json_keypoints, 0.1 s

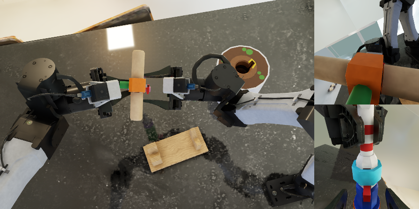R 300 20 269, 22 96 17, 88 -27 38, 56. L 270 27 343, -1 -99 -10, -90 5 -44, 13. Camera 5 8 844, 39 -2 -92, -24 -97 -8
{"right": {"points": [273.5, -94.8, 248.8, 266.7, 30.8, 254.8, 334.0, 9.8, 284.0]}, "left": {"points": [271.1, 146.1, 355.2, 255.2, 27.6, 335.7, 284.9, 25.9, 350.2]}}

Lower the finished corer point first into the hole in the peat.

{"right": {"points": [275.2, -87.2, 249.3, 270.9, 38.6, 255.1, 338.1, 16.3, 283.7]}, "left": {"points": [271.0, 146.0, 355.2, 260.9, 27.2, 338.6, 278.9, 26.1, 347.3]}}
